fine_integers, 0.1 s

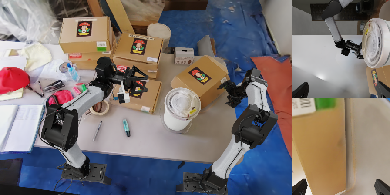R 460 -415 91, 34 25 -91, -70 -57 -42, 94. L 345 29 307, -15 -99 0, 1 0 -100, 94. Camera -81 -5 916, 50 3 -86, 9 -100 2
45955,-41488,9124,-24759,11839,-2854,9436,34454,2893,30710,-1709,-21460,21498,9389

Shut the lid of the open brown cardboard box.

43600,-42171,14360,-24680,11822,-2773,9428,34449,2882,30712,-1711,-21458,21496,9460
